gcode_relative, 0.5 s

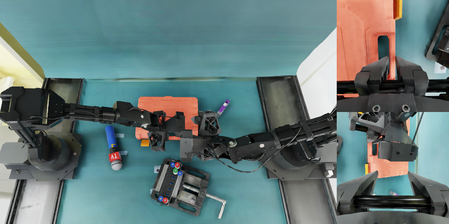R 50 -81 200, 57 41 -71, 79 -1 62, 59. L 72 14 47, 3 -31 -95, -100 2 -4, 13. Camera -202 -7 873, 42 1 -91, 0 -100 -2

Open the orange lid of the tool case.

T1 G91 G1 X0.0 Y0.0 Z0.0 A0.0 B0.0 C0.0 S59.8
T2 G91 G1 X-7.4 Y-0.2 Z0.3 A0.0 B0.0 C0.0 S6.7
